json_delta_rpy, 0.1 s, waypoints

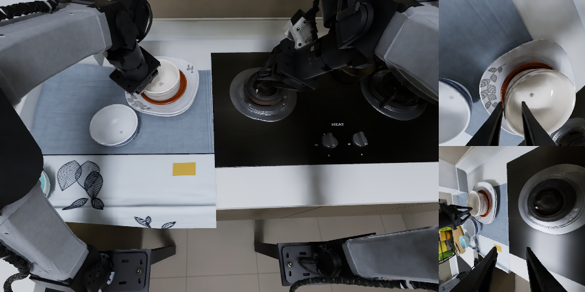R 379 -130 168, 32 49 -81, -2 -85 -52, 46. L 440 177 80, 28 10 -95, 75 -64 16, 31. Camera 61 -1 543, 39 -3 -92, -4 -100 2

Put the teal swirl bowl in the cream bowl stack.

{"right": {"position": {"x": -0.3, "y": 0.2, "z": -0.5}, "rotation": {"roll": 0.1, "pitch": 0.1, "yaw": 0.0}, "grip": 0.50}, "left": {"position": {"x": -9.5, "y": 5.4, "z": -6.5}, "rotation": {"roll": 0.6, "pitch": 4.1, "yaw": 0.2}, "grip": 0.34}}
